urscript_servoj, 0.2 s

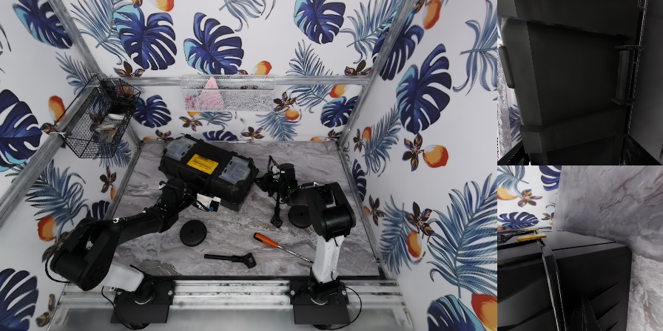R joints 14 111 53 27 -37 71, 436 -92 85, 52 74 -42, -26 -34 -91, 0. L joints -24 85 33 29 11 93, 369 108 146, 76 -54 -38, -32 20 -93, 86. Camera -125 -60 894, 63 0 -78, 0 -100 0
servoj([0.2429, 1.9402, 0.9207, 0.4774, -0.6372, 1.2394]) # right
rq_move(255) # right
servoj([-0.4105, 1.4848, 0.5823, 0.5067, 0.1968, 1.6265]) # left
rq_move(16) # left

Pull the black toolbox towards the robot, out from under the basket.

servoj([0.2464, 1.9665, 0.9326, 0.4968, -0.6232, 1.2549]) # right
servoj([-0.4105, 1.5241, 0.4891, 0.8270, 0.1953, 1.6230]) # left
rq_move(60) # left
